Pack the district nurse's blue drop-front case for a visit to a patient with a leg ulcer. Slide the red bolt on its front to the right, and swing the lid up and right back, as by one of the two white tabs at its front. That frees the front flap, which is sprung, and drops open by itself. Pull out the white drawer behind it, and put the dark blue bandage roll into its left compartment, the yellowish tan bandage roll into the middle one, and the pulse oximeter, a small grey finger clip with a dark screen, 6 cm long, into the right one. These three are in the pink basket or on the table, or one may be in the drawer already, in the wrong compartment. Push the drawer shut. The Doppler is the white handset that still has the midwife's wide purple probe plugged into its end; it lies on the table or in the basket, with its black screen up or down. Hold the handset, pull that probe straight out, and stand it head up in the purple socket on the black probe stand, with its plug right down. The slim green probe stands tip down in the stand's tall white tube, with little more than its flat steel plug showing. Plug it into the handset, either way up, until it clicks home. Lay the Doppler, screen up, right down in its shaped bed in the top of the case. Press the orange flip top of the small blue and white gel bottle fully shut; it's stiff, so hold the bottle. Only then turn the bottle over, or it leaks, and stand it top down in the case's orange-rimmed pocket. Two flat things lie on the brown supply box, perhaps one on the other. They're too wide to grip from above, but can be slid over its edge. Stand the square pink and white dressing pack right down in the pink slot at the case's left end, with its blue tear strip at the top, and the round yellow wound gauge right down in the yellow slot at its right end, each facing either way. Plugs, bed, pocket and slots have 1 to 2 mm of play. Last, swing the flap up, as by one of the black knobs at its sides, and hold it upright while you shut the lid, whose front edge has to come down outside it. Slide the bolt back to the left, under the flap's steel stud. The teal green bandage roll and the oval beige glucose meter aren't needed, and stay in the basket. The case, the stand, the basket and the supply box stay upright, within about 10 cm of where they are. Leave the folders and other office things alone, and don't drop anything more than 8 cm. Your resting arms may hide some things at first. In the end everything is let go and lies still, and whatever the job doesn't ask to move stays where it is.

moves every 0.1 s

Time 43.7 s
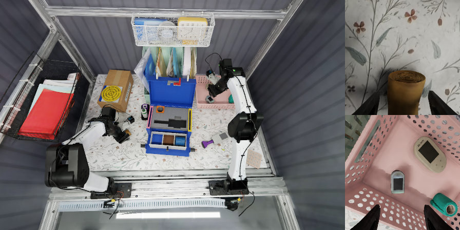C562 R570682386496595531584487552061 L433709325518597514567498426070

R490530504495497510500
R490528503495498511500
R490525503496498511500
R491520504497498511500
R491519505498498511500
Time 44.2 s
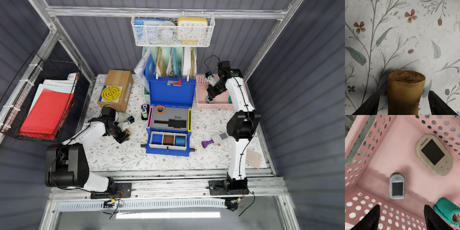C562 R570688388496596529584488553061 L433709325518597514568498426070

R490519504498498511500
R490517502497498511500
R489516500497498511500
R490516499496497511500
R490515499496498511500
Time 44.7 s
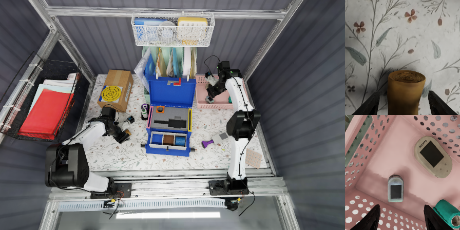C562 R570688389496595530584488553061 L433709325518597514568498426070

R490515498496498510500
R490513497497498510500
R489507497498498508500
R490503498499498507500
R491500499500498505500
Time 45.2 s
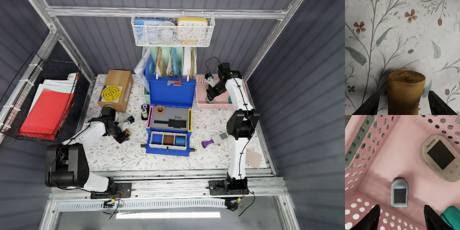C562 R568692389488596527584495554061 L433709325518597514568498426070

R494500499500499503500
R497500499
hold
hold
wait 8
R504511498496502499500 L500500500500500500495
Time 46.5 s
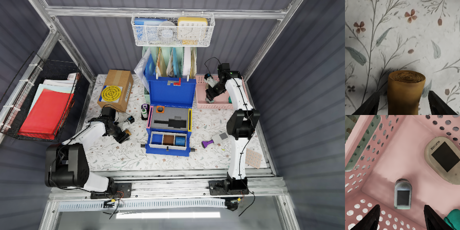C562 R567693388486595526584497555061 L433709325518597514568498426070

R506523497491504499500 L500500500500500500495
R505533499491504499500 L500500500500500500490
R504542500491504500500 L501500500500500500490
R503545497493503500500 L500500500500500500490
R502542498495502500500 L500500500500500500490
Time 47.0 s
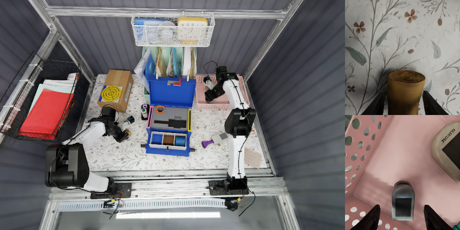C562 R568702388487597519585501553061 L433709325518597514568498426053

R502532500497502500500 L500500499500500500490
R502518503 L501500498500500500490
R502512503 L500487495500500500490
R502512500 L499473494500500500490
R502510500 L499460493500500500490
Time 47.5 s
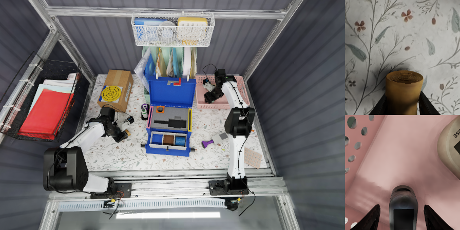C562 R568706388487597520585500553061 L433705323518597515567499426041

R502510499 L498452496500499500495
R502509499 L505453492499497500495
R502509499 L512457485498495500495
R502507499 L514467482496494500505
R501503500 L520470480496492501500
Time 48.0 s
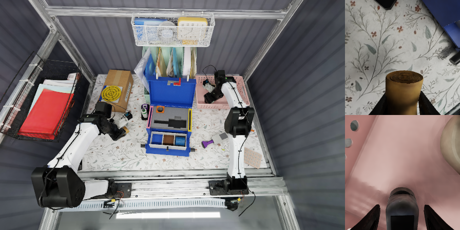C562 R568709388488598518586501551061 L436688321519597517569500428041

L522470481497490501500
L523470482498488501500
L526470484499486501500
L528473486499483501500
L529476488499483501500
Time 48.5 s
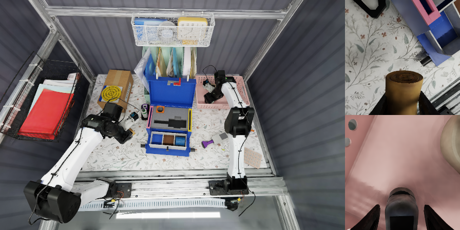C562 R568709388488598518586501551061 L449678313517597517576498435041

L531480491499481501500
L533482494500479501500
L535484495500479502500
L536489498500478502500
L537494501500477502500
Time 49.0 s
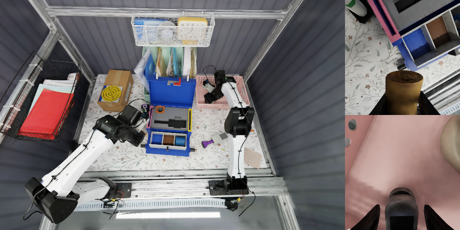C562 R568709388488598518586501551061 L465672309515597519585497447041

L537497503500476502500
L538500505501476502500
L539502508502476501500
L539505509503477501500
L538512513503478501500
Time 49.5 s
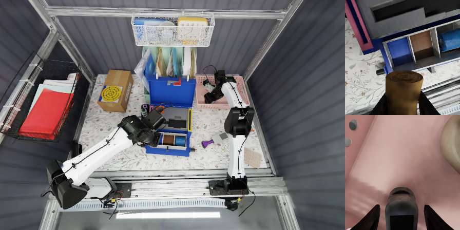C562 R568709388488598518586501551061 L481674307509598519594498467041

L538516517504480501500
L535518520504481501500
L526512518505485500500
L521510517506488500500
L518509516506490500500
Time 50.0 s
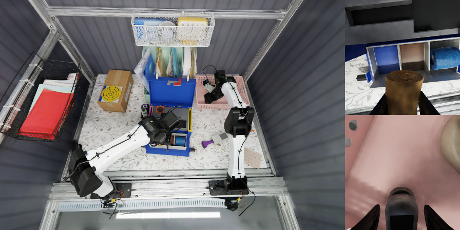C562 R568709388488598518586501551061 L491680310505598520599499483041

L518510516505492500500
L517511516505493500500
L514509514504494501500
L513507513505495501500
L513506512505496501500
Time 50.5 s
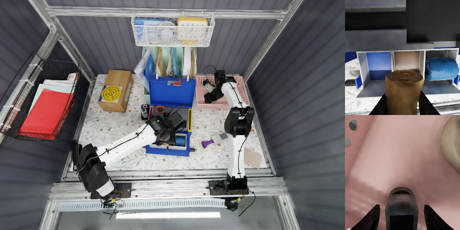C562 R568709388488598518586501551061 L495684313504598520599498489041

L511506511504496501500
L511506511504496501500
L511506511504496501500
L509504510504497501500
L507503509504498502500
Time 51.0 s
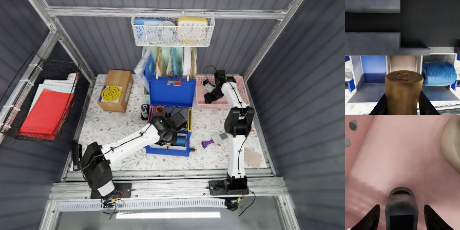C562 R568709388488598518586501551061 L498686314504598521600498493041

L505501508504499502500
L504501508504499502500
L504502507504499502500
L504502507504499502500
L504501507503499502500
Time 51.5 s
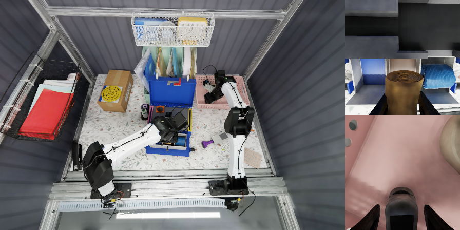C562 R568709388488598518586501551061 L499687315503597523600499493041

L502501505
L500500503
hold
hold
hold
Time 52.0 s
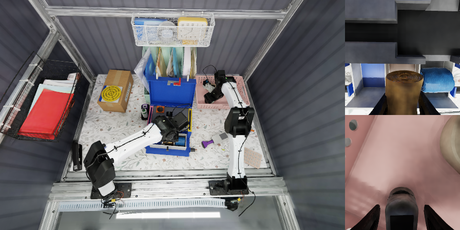C562 R568709388488598518586501551061 L499687316502597525600500494041

hold
L500509501
L500517503500501501500
L499524503
L498529501
L498521501
L499517502
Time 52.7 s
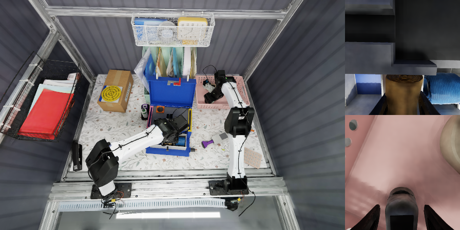C562 R568709388488598518586501551061 L500693316501597525600500494041

L499515502
L498517501
L496517500
L496516500
L496515500
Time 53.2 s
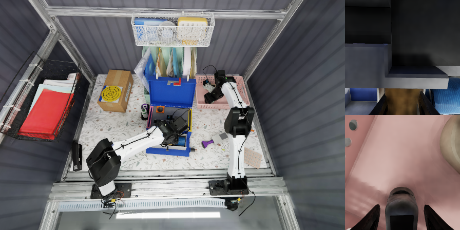C562 R568709388488598518586501551061 L500697316502597525600500494041

L496515500
L497514500
L496511499
L497508499
L496507499
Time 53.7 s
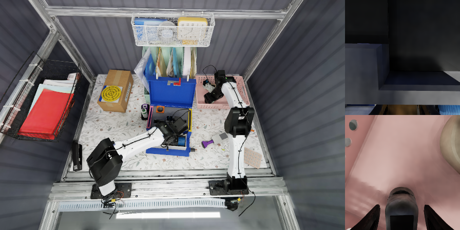C562 R568709388488598518586501551061 L500699316502597526600499494041

L496506499
L495506499
L496505499
L498504499
L499502500
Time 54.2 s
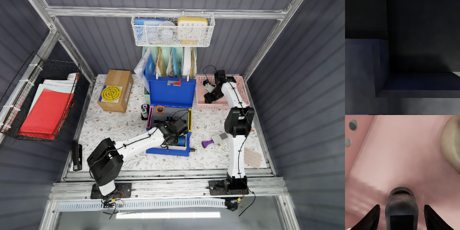C562 R568709388488598518586501551061 L499701316501597525600500493041

hold
hold
hold
L499500500500500500514
L499500500500500500508
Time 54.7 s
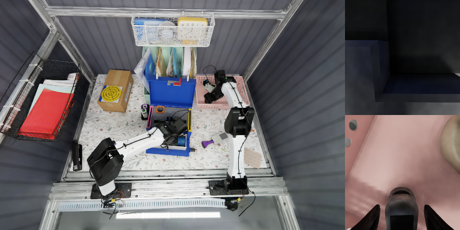C562 R568709388488598518586501551061 L499701316501597525600501493045

hold
hold
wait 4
L499500499
L499493498
L498486498
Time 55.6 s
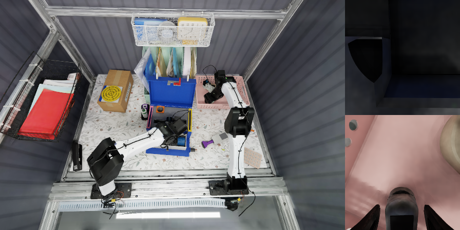C562 R568709388488598518586501551061 L499701316501597525600501493049

L498472499
L499459500
L512448498506500498500
L525444495511501497500
L528455491513501498500
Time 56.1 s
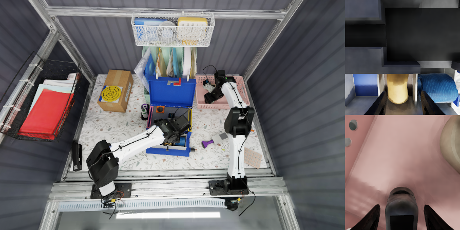C562 R568709388488598518586501551061 L502691317502596528600500492049

L525468488511501499500
L516479491509498500500
L511484496508497500500
L511486498508497500500
L511489498507497500500
